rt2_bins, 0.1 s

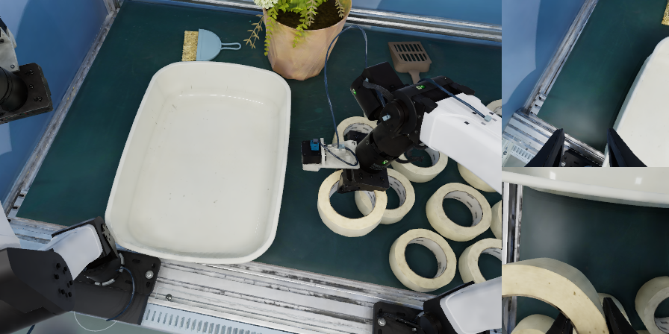R 214 -109 126, -7 28 -96, 99 15 -3, 26. L 188 421 261, 42 24 -87, 49 -87 0, 42. Camera -117 -1 746, 47 9 -88, 19 -98 0

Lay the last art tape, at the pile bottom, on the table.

0 121 122 121 131 128 134 255 128 128 128 128 128 128 140
